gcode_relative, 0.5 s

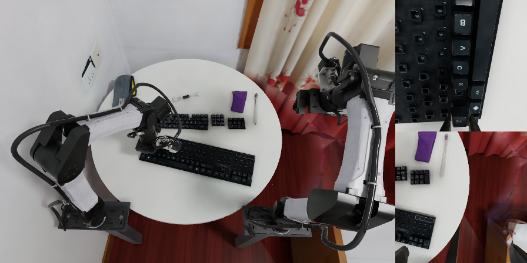R 272 -354 310, 45 2 -90, 1 -100 -2, 92. L 242 145 56, -2 1 -100, -99 16 2, 15. Camera -149 -24 869, 51 0 -86, 3 -100 2

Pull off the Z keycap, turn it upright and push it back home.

T2 G91 G1 X0.2 Y-2.1 Z-5.6 A-0.1 B-0.1 C0.4 S9.5
